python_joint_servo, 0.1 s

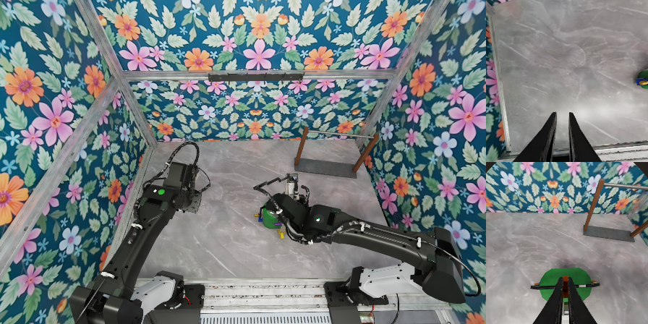R joints 61 76 60 -35 49 43, 270 -81 225, 85 -1 -53, -1 -100 1, 7. L joints -13 66 62 -58 -5 1, 273 256 202, 48 -2 -88, -21 -97 -10, 18. Camera -114 71 888, 63 0 -78, -2 -100 -1
right.servo_j([1.068, 1.333, 1.047, -0.608, 0.859, 0.758])
right.gripper.move(0.007)
left.servo_j([-0.227, 1.146, 1.085, -1.007, -0.095, 0.026])
left.gripper.move(0.018)

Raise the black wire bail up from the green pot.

right.servo_j([1.071, 1.319, 1.066, -0.605, 0.909, 0.771])
right.gripper.move(0.000)
left.servo_j([-0.106, 1.199, 1.170, -1.199, 0.013, 0.108])
